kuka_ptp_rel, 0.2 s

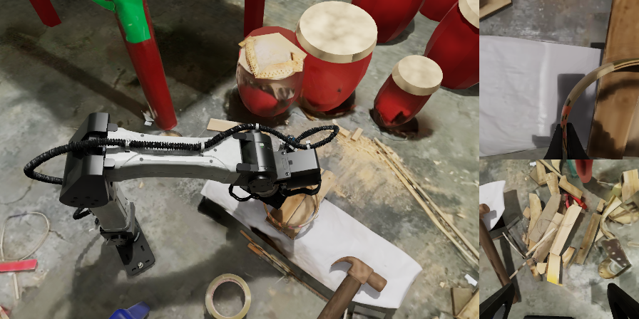R joints -13 76 98 -83 -7 -12, 274 -352 312, 48 2 -87, 2 -100 -1, 94. L joints -25 100 82 -62 -14 -49, 341 192 134, 26 14 -96, 42 -91 -2, 5. Camera 154 5 797, 23 38 -89, 85 -52 -1

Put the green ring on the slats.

L: PTP_REL {A1 -0.01, A2 0.03, A3 -0.85, A4 0.93, A5 0.00, A6 -0.01}
L: GRIP(0.4)
